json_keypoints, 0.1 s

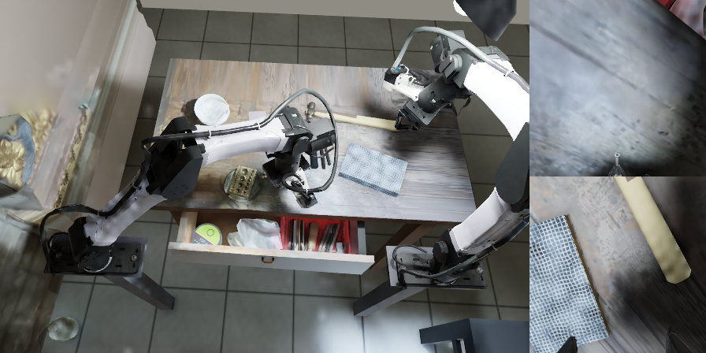R 340 -324 135, 17 24 -96, 78 -63 -1, 50. L 216 -35 13, 0 2 -100, -55 83 2, 24. Camera -214 8 886, 45 1 -89, 3 -100 1
{"right": {"points": [318.9, -352.1, 249.5, 312.6, -302.0, 135.2, 366.7, -345.7, 134.3]}, "left": {"points": [216.1, -37.3, 133.4, 203.8, -16.7, 13.7, 228.2, -53.6, 13.1]}}

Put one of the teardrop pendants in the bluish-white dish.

{"right": {"points": [318.8, -352.0, 249.5, 312.2, -301.7, 135.3, 366.6, -345.6, 134.2]}, "left": {"points": [215.4, -37.5, 131.4, 202.8, -17.2, 11.8, 226.5, -53.1, 11.0]}}
